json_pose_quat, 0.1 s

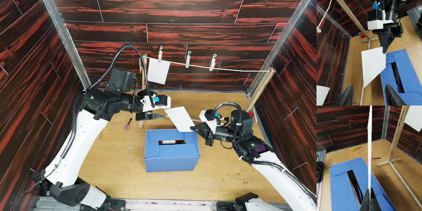R 266 -83 288, 36 89 -29, 92 -39 -6, 1. L 268 49 413, 25 -81 -53, -90 2 -44, 49. Camera -101 53 893, 63 2 -78, 3 -100 0
{"right": {"position": [0.266, -0.083, 0.288], "rotation": [0.348, -0.681, -0.426, -0.484], "gripper": 0.001}, "left": {"position": [0.268, 0.049, 0.413], "rotation": [0.173, 0.536, -0.692, 0.452], "gripper": 0.049}}

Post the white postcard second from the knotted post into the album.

{"right": {"position": [0.265, -0.052, 0.291], "rotation": [0.419, -0.569, -0.483, -0.516], "gripper": 0.000}, "left": {"position": [0.266, 0.048, 0.411], "rotation": [0.179, 0.532, -0.695, 0.449], "gripper": 0.051}}
